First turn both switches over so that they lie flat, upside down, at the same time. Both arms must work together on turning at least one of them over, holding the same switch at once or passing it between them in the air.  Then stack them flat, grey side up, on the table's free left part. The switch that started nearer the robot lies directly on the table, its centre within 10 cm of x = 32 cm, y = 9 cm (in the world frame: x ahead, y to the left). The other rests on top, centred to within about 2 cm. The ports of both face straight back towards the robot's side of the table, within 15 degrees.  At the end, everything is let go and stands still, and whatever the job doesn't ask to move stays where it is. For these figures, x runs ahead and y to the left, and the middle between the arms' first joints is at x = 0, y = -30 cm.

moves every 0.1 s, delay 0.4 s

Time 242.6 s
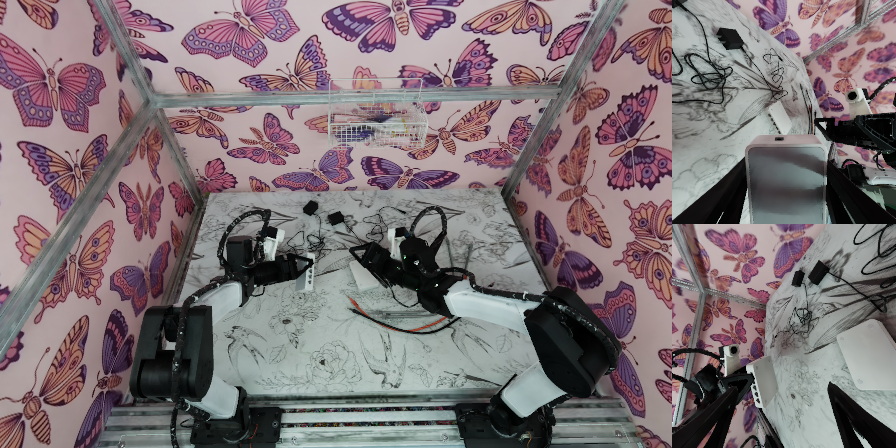C551 R517680371435547560561579504092 L477688368576546545563432463067

R520563495493483449500 L424539467505565552490
R513554495494485462500 L425548467502571547490
R511542491493490476500 L434549473501569537490
R508533490493494485500 L442547478501565528490
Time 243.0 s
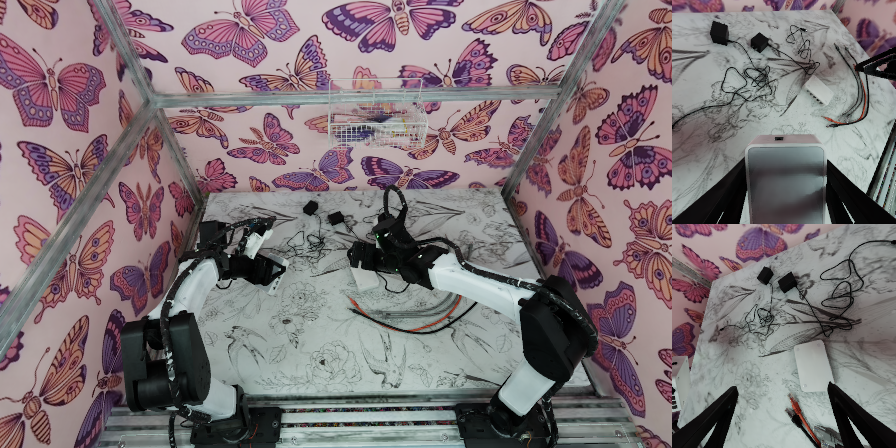C551 R521692375471579554596524516092 L453689366554576536570482431067

R506523489493497491500 L459542482500551518490
R505518490494498493500 L475536485499537510490
R504517489493498494500 L490522487498522504490
R504517489493498495500 L499515489496512500490
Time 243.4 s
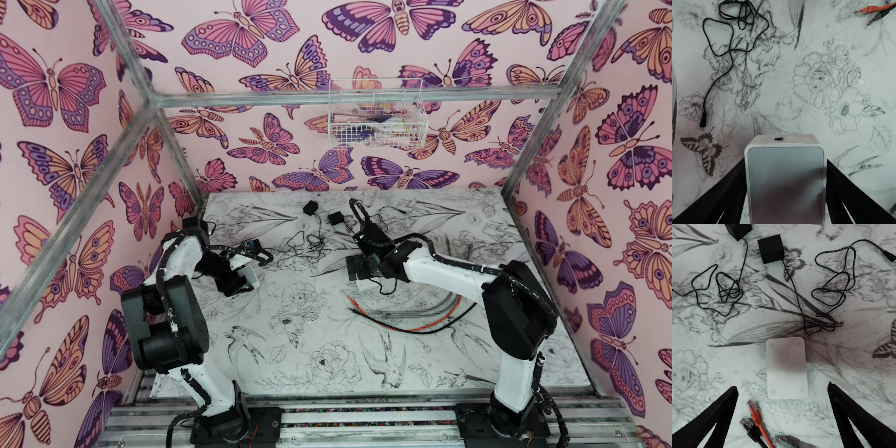C551 R523701375484584552597504524092 L435703363539591514532501405067

R503518489493498495500 L503507489495506499490
R503517489493498495500 L505504489495503498490
R503516490494498495500 L505502489495502498490
R502511492495498497500 L505502488495501498490
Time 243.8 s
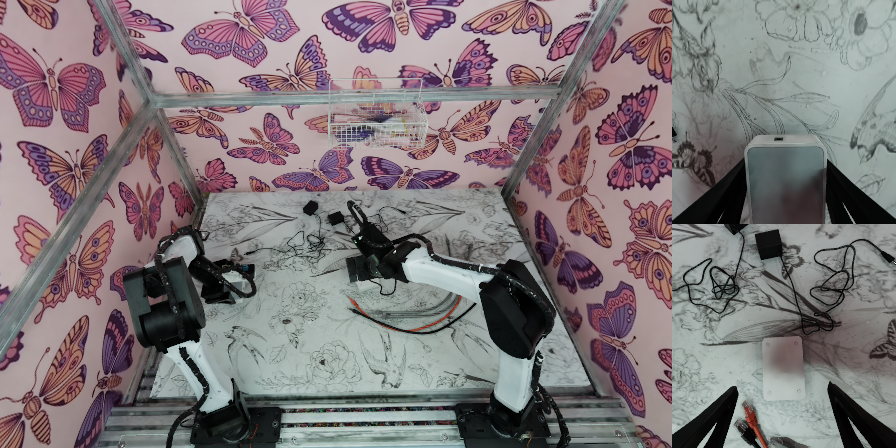C551 R523701376485584552597502524092 L427713361533594505504504400067

R501505495497499499500 L506502488494501498490
R500501498 L506501487494501497490
L505500488494501497490
R498499500 L504500490495501498490
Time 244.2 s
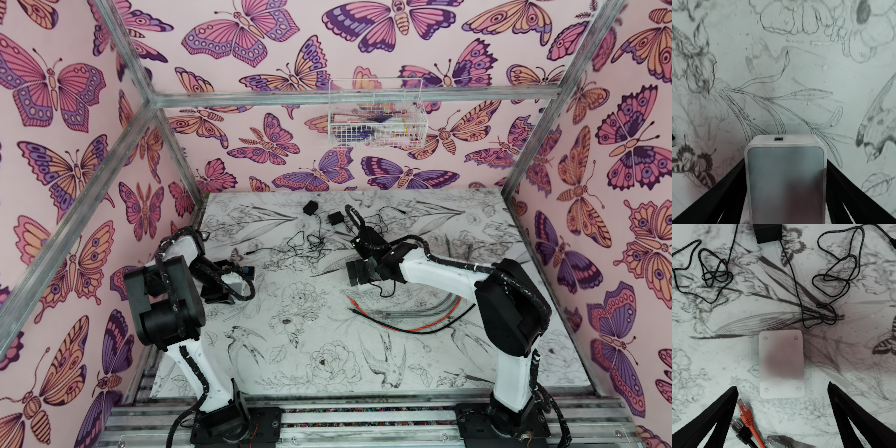C551 R524705373488587548597499525092 L427713361532594505502505400067

L504500494496500498490
L502500497
hold
hold
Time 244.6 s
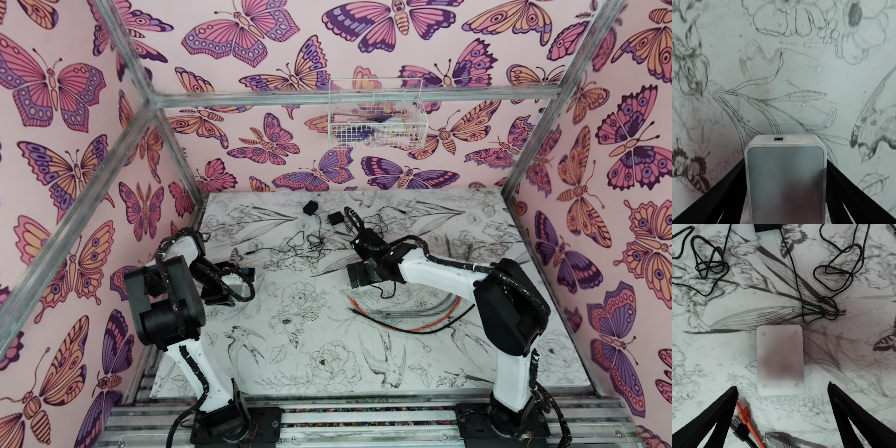C551 R524705373489588547597499526092 L428714359534594501502501400067

L500499502
L500499503
L499499503
L499499502
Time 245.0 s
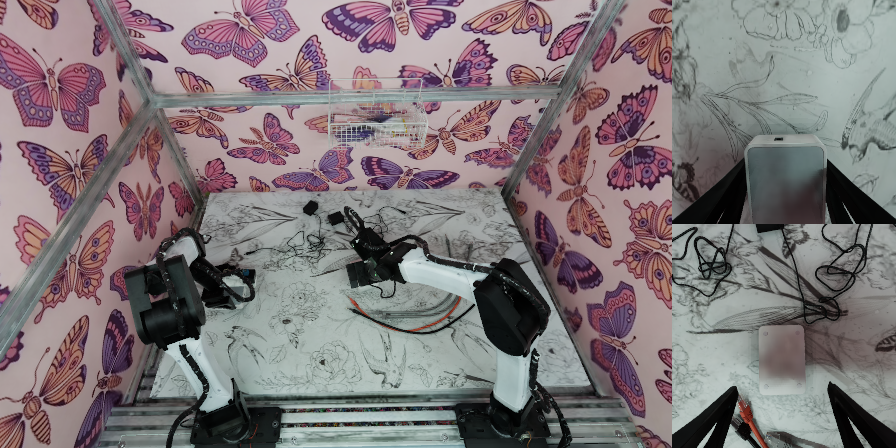C551 R524705373488588546597500526092 L428714358535594499501498400067

L499499503
L500499503
L500499503
L500499502
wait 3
R496505504502498501500 L499503503502500501490
R491510507503496503500 L499506505
R492523507503496503500 L499512504
R496536503502497501500 L499517502
R503543496499498498500 L501518498
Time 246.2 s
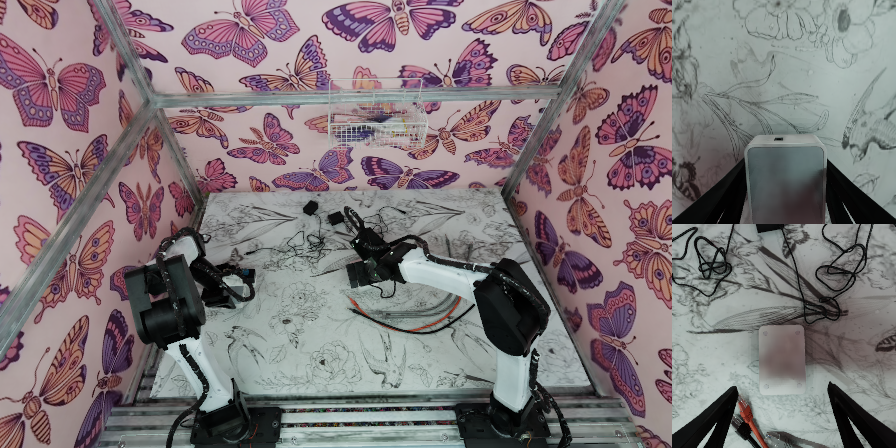C551 R523705373487587547597500526092 L428714358534594500502499400067

R506541492497499496500 L502517494499500499490
R505526494498499498500 L503512493
R503513496 L502508495
R503507497500499500494 L503506496
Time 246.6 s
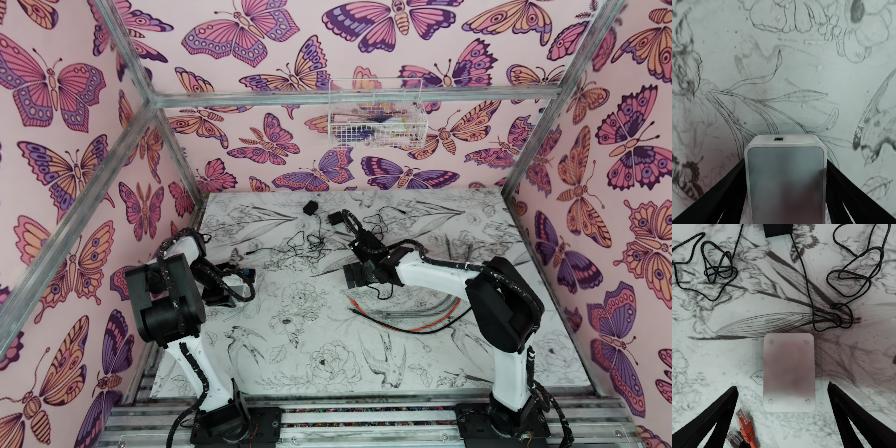C551 R522714374485587547596501528092 L427717360534594501502501400067

R503506497499499499494 L503505495
R504507496 L503505495
R503507495 L503505494
R504507495 L502504496
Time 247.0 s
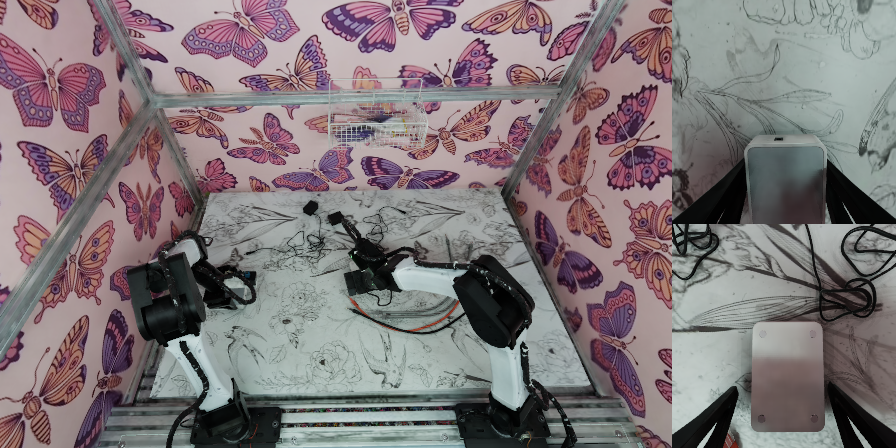C551 R522717374486587547596500528090 L428718359534594501502501400067

R503506496 L501503498
R502503498500499499494 L501501496498500500527
R500501500500500500494 L502500494497500499527
R500500500500500500491 L503487491496500499524
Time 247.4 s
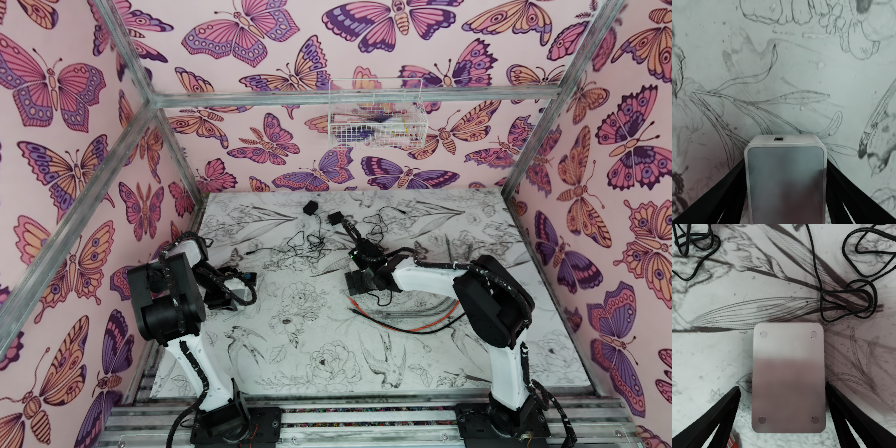C551 R523718373486588546596500529087 L428719359534594501502500400067

R500500500500500500493 L504474489495500498500
R499500500500500500460 L504456492495497498500
R499500500500500500460 L503439499498494499500
R502498498499500499460 L509431509501482498500
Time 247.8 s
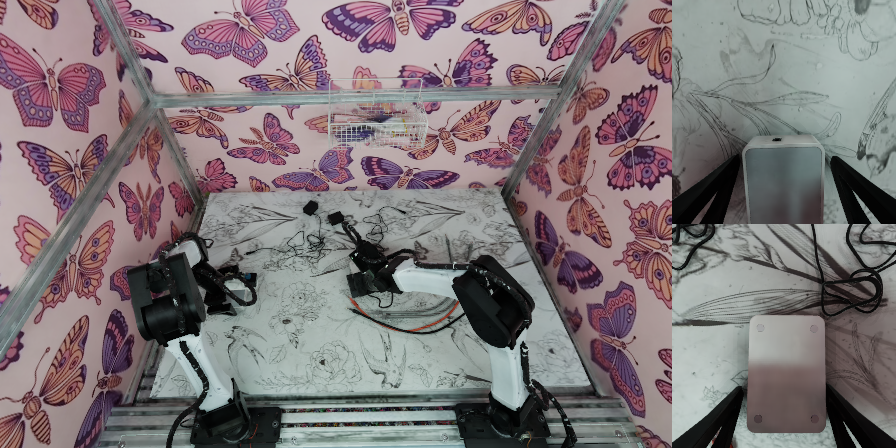C551 R523719373486588546596500529077 L429719357535594498502498400092

R505495496498500498460 L517432513501472496500
R505479494496501498460 L532437516499458488500
R505463491495501498490 L542441521499449482500
R497440494496506510490 L552440527501444472500
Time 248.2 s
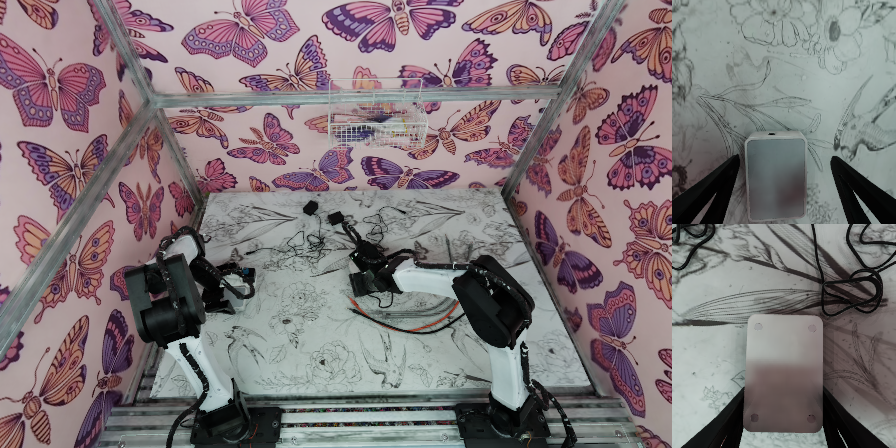C551 R523719373486588546596500529067 L429708358537593499507496400092

R486419500499510524490 L559440532503442465500
R474398509503516545490 L564448534504447457500
R467387516505520560490 L566454538505453452500
R469393515506519570490 L566459537503462447500
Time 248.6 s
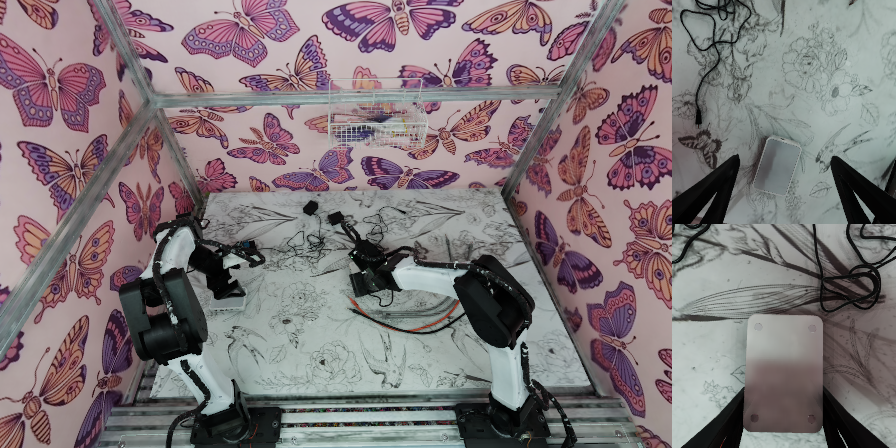C551 R524716370489591541596499529067 L440692362545588515547492412092

R472404511506515574490 L566458537502470444500
R476426503505508573490 L566453535498478441500
R477434502505503573490 L566448532495485438500
R480440499505498571490 L565449528488492438500
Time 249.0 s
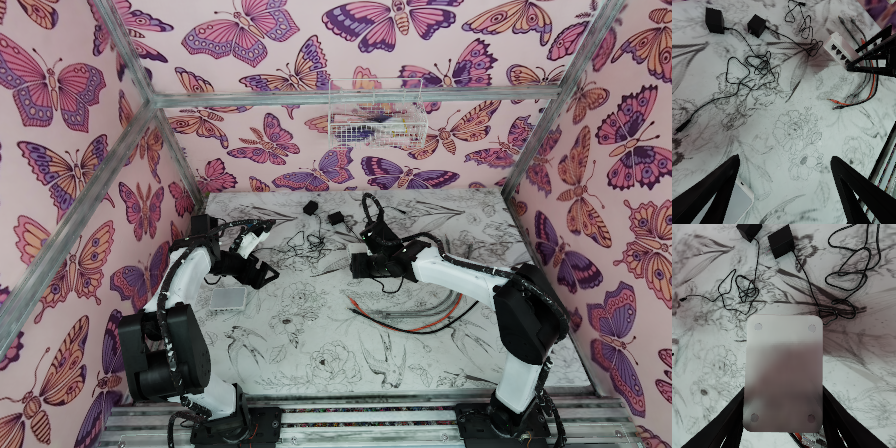C551 R518690373458576549590541513067 L461686365562568539575463444092

R482439497505495569490 L567457523480497437500
R484450500503494558490 L564470517473502442500
R489468498500493548490 L562477512470505447500
R493477499500494534490 L551478510475506457500
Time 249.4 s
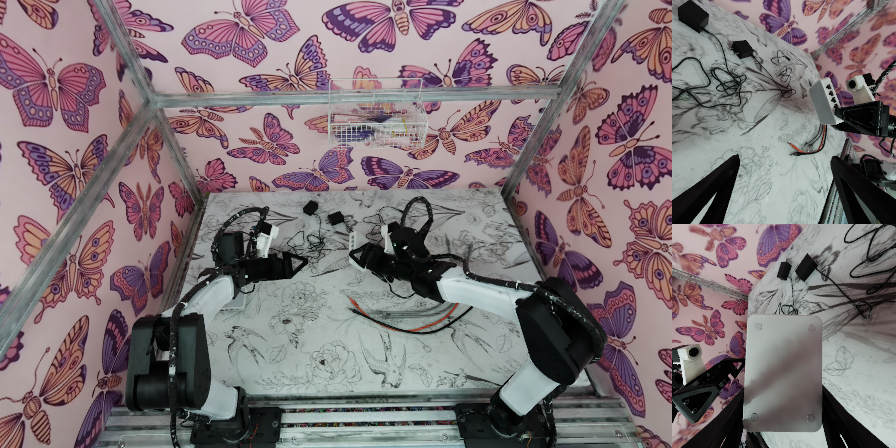C551 R515685371426540554547588499067 L482683371581536547553421470092

R496476501503496522490 L540478509482506467500
R497466502507498515490 L523473507493503479500
R499466502509499511490 L509465509505500488500
R500472502508499508490 L503462511512499492500
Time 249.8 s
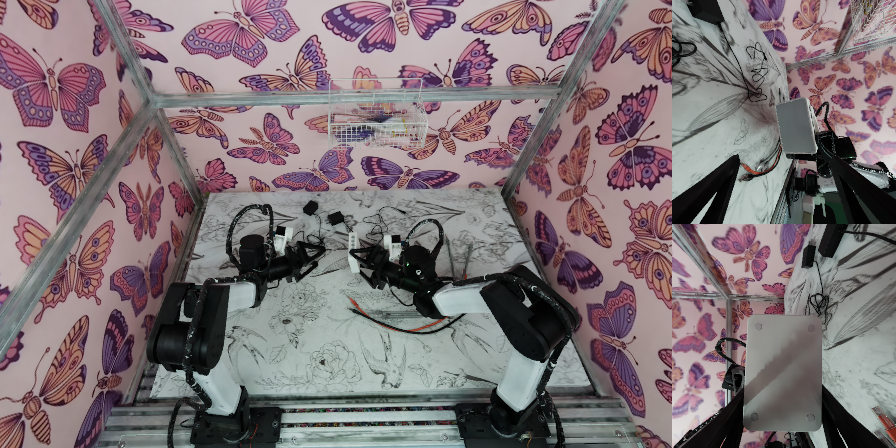C551 R512688371415517550514599490067 L496687374590517539520402498092

R500475502508499507490 L502468510513499495500
R500478502507500506490 L502471510512499496500
R501479503507500505490 L502474510512498497500
R500482502506500504490 L502475510512498497500
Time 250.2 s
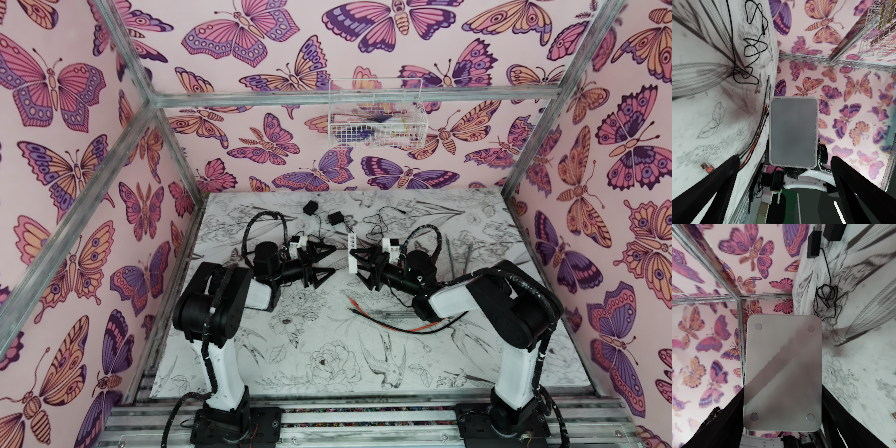C551 R511685371413509549506599491067 L501688373593509534505401514092

R500486502504500503490 L502475510512498498500
R500489501503500502490 L501478509511498498500
R499492501 L501484506508498499500
R499494501 L500490503505498499500
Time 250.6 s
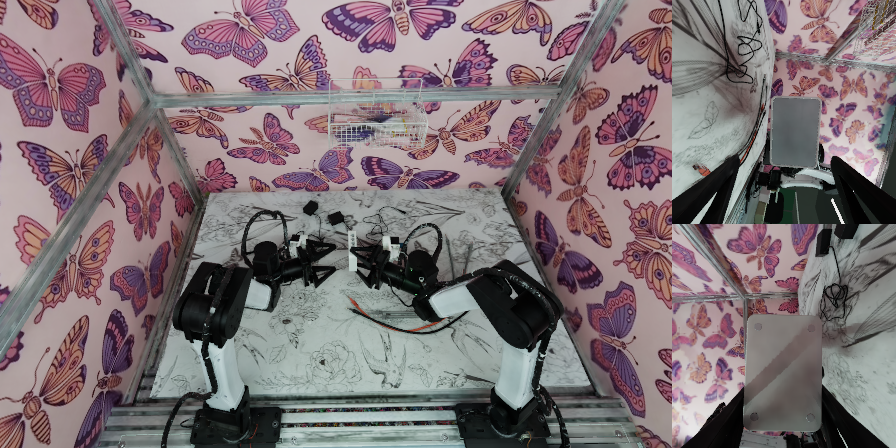C551 R511682372413505549503600494067 L502686373594507534503401513092

R500495501 L500494502503499500500
R500495501 L500496501
R500495501 L499497501
R500495501 L499498500
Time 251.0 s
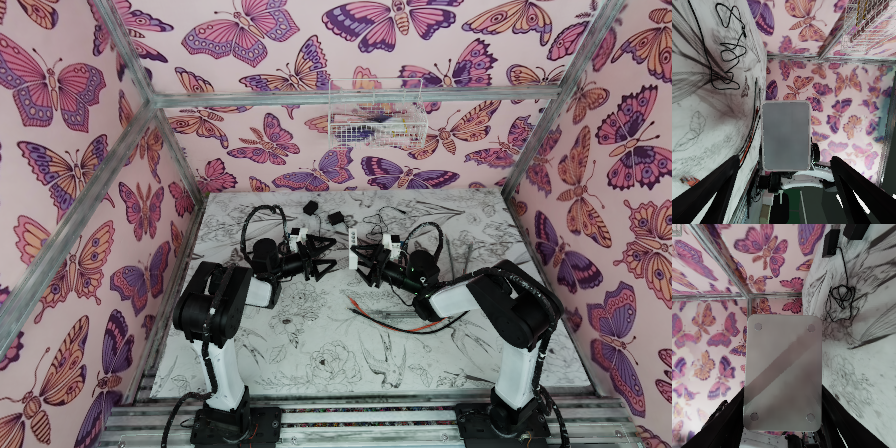C551 R511681372413503549502600496067 L502681375594503535502400505092

R500496501 L500498500
R500497500 L500498500
R500497500
R500498500
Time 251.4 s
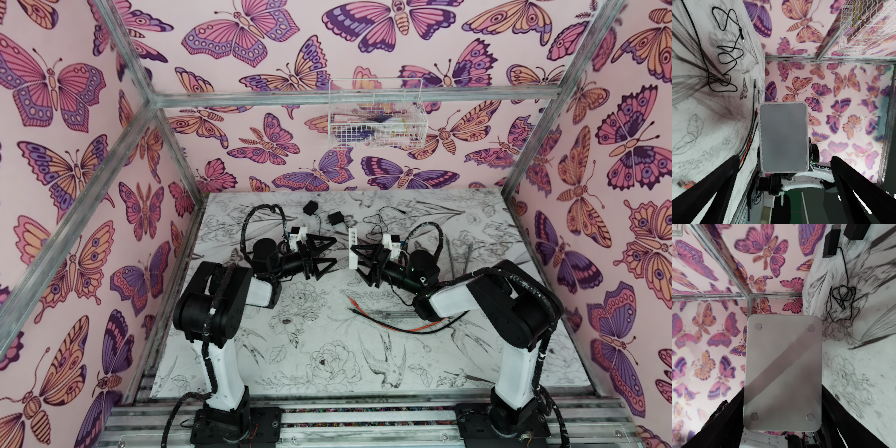C551 R511681372413503549501600496067 L502681376593503535501400504092

hold
hold
L500502500
hold
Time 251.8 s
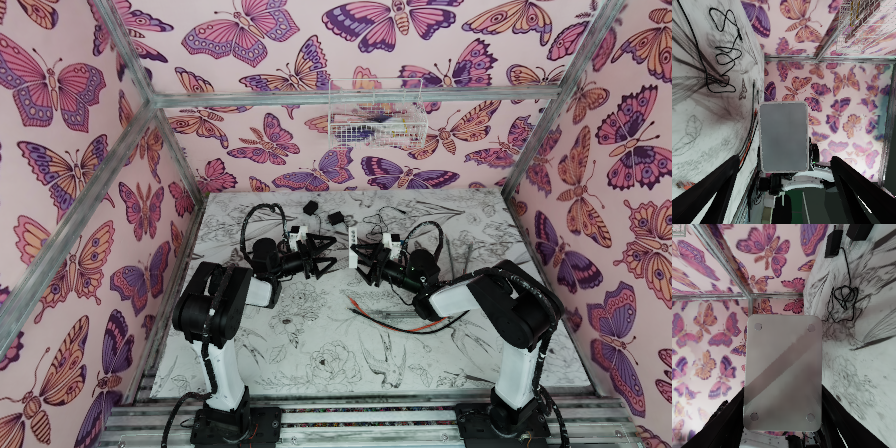C551 R511680372413502549501600497067 L502680376593502536502400503092

hold
hold
hold
hold
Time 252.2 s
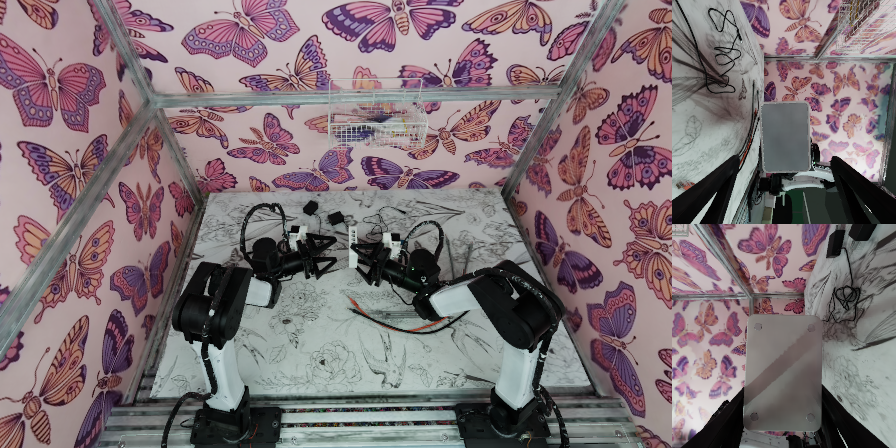C551 R511680372413502549501600497067 L502680376593503536502400503092

R495501498500502500490
R490501495500504500490
R478501486500504500490
R469501478500504500490
R468502474500501500490
R473502477500500500490
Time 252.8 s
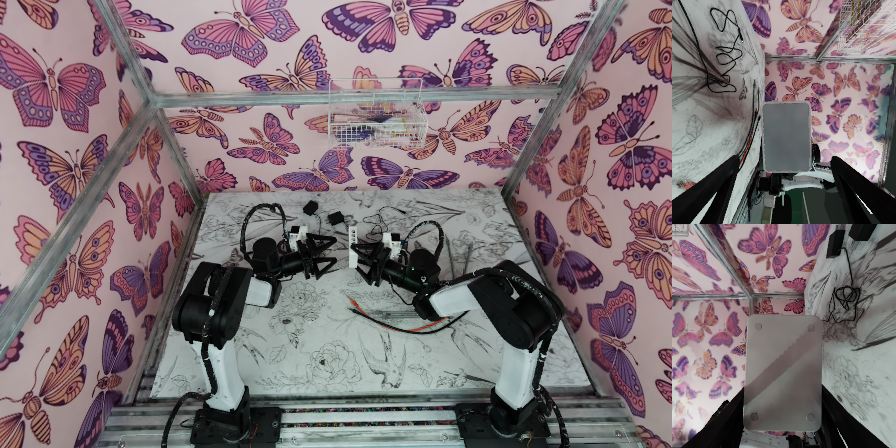C551 R511680372413502550501600497067 L502681376593503536502400503092

R487502489 L500500500500500500460
R495502498 L500500500500500500460
R500502503500503500490 L500500500500500500460
R501503503499503499490 L500500500500500500460
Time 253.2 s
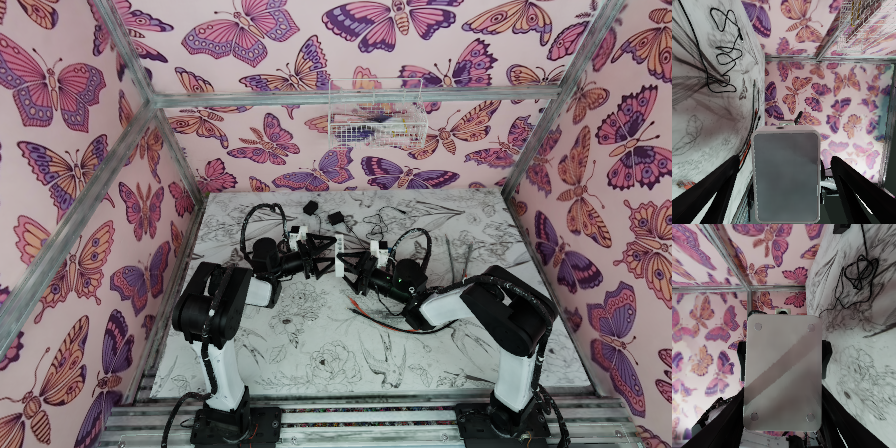C551 R499680363412502547501600498067 L502681376593503536502400503092

R501503503499503499490 L500500500500500500460
R501503503499503500490 L500500500500500500460
R502502502500502500527
R502501501500502500527
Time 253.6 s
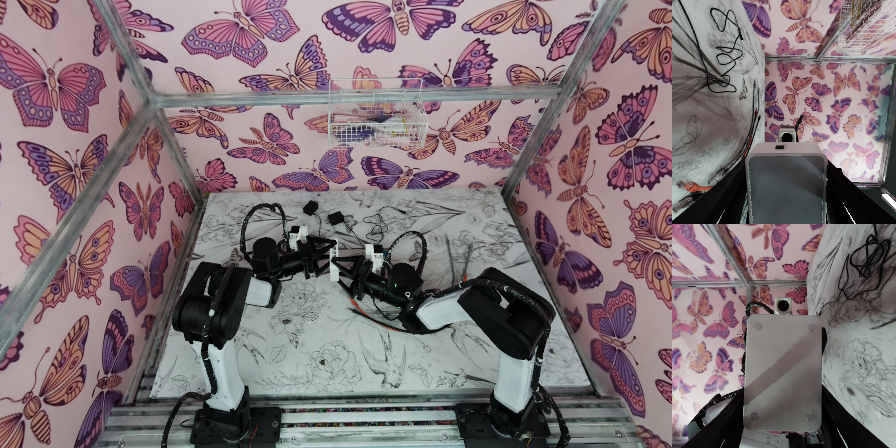C551 R498679362412502547501600498067 L502681376593503536502400504067

R515500500500500500523 L499502499502499501490
R526500496 L498504499503499503490
R537502494 L491510496510498511490
R544506494499497499500 L483516494515497518490
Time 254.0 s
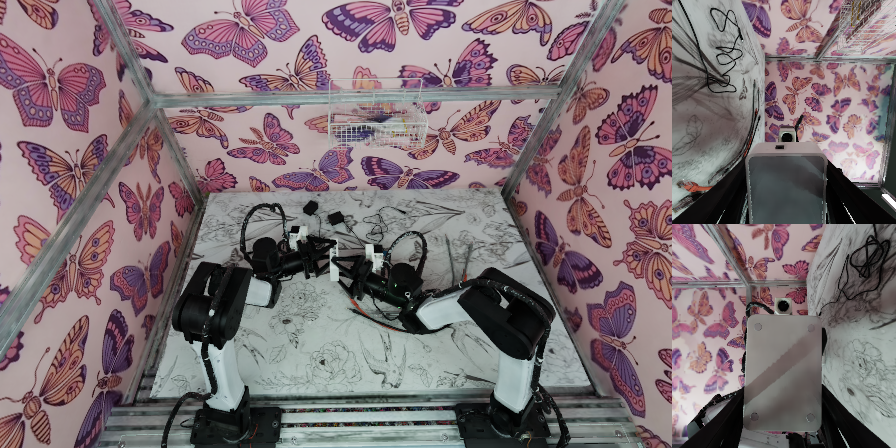C551 R499679362413502549501600498092 L502681376593503536502400504067

R531509493499497499500 L470521486521498530490
R517509491498496499500 L459528480524498539490
R505508489498495499500 L447530471525503549490
R501508488498495499500 L440533463523507555490
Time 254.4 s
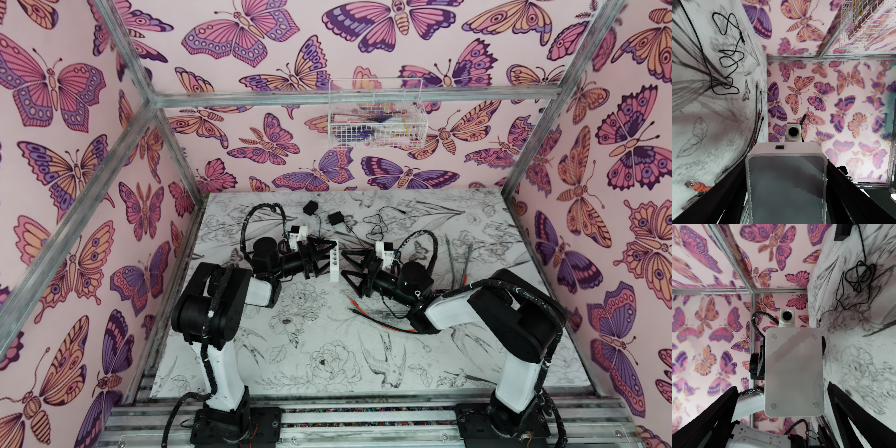C551 R510678365415501552500600499092 L500681375592509537512401492067

R500509488498495499500 L436531460519514558490
R500510488498495499500 L432524460516520560490
R500510488498495498500 L429519461514529559490
R500511488498496498500 L428518460511536559490
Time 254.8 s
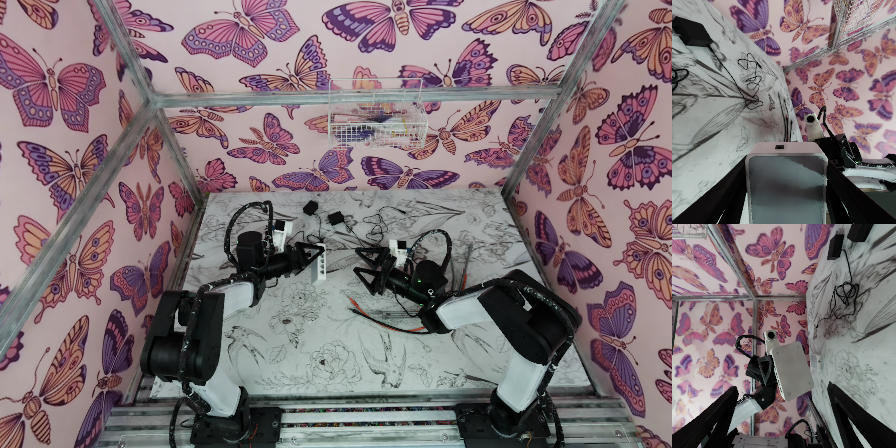C551 R513677365415500553500600499092 L487682372584529546546417469067

R500509491498496499500 L427527459506546557490
R500505495 L426536459502554554490
R500501498 L428548462498561548490
R499502499 L430554463495566543490
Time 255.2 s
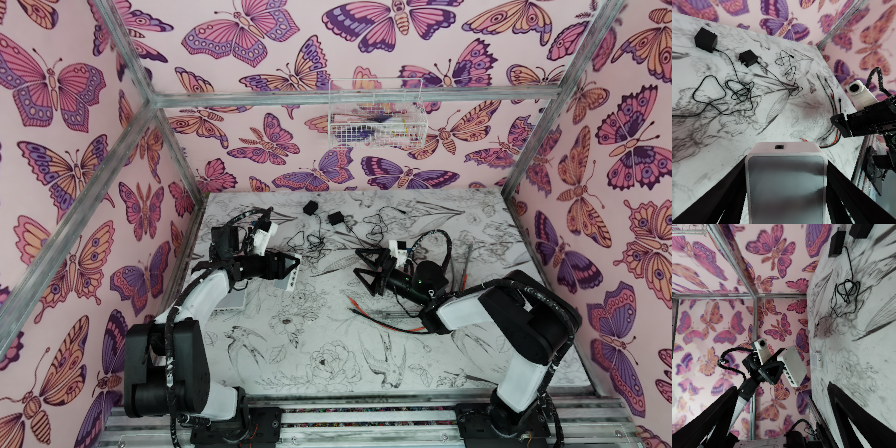C551 R513679364414501551500600498092 L466682368566560546574460447067

R500503500 L440553467494564533490
R500503500 L450549473495559524490
R500504501 L466545476494545514490
R500503501 L478540479493532507490
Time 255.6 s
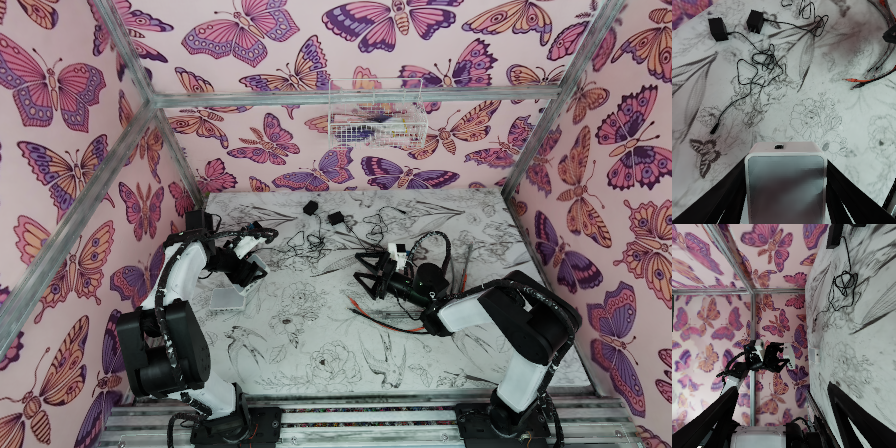C551 R513679362413501549500600498092 L444690365545585528554499416067

R500503501 L491530481492518501490
R500503501 L499524482491509498490
R500503500 L503517484491503497490
R500503500 L504514484491501496490
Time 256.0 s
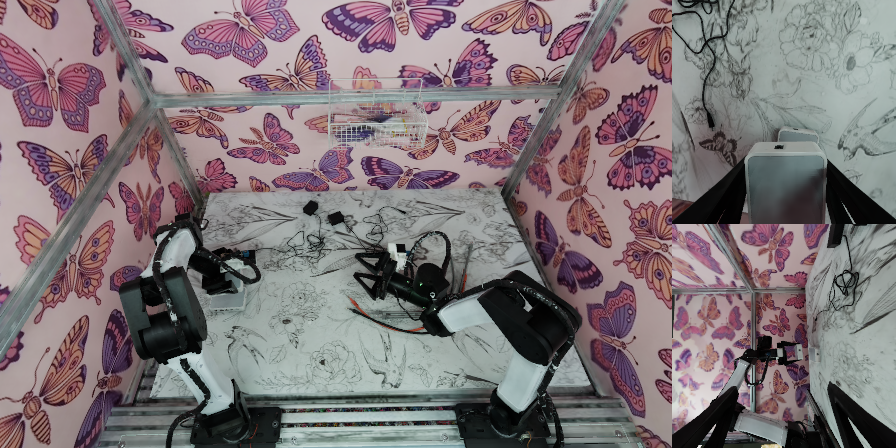C551 R513679362413501549500600498092 L429702362532594510509507401067

R500503500 L505514483491500496490
R500503500 L506514483490499496490
R500502500 L506514483490499496490
L506514482490498495490
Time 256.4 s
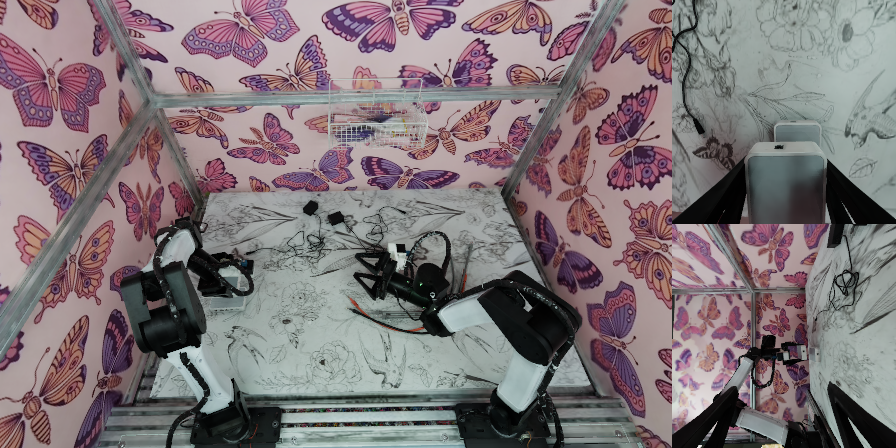C551 R513679362413501549500600498092 L428704362531595508500508400067

L506512483490498495490
L505508486492499496490
L504502492496499498490
L503499496
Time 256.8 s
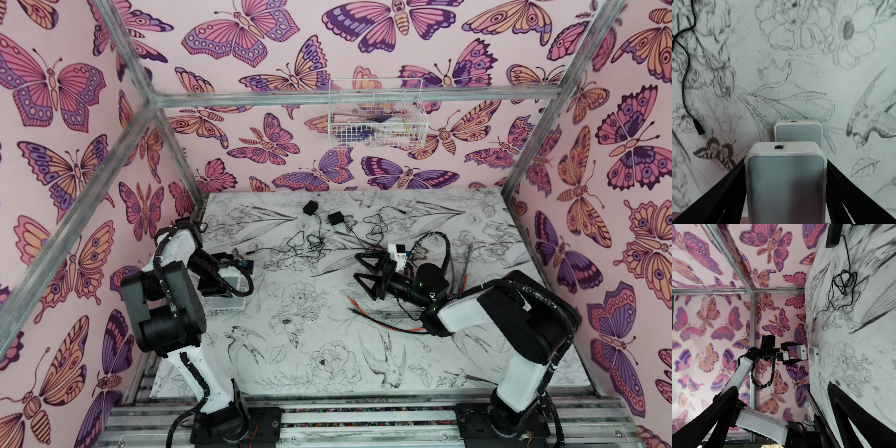C551 R513679362413501549500600498092 L428707361532595505500505400067

L502499498
L502498500
L501498501
L501498501
